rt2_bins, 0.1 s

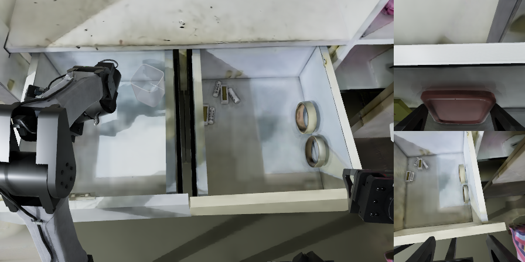R 169 -292 292, 65 -7 -76, -8 -100 2, 65. L 379 357 92, -2 89 -46, 100 2 -1, 79. Camera 53 1 728, 42 -3 -91, -2 -100 2

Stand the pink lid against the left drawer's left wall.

0 128 128 128 128 128 128 72 128 128 128 128 128 128 148
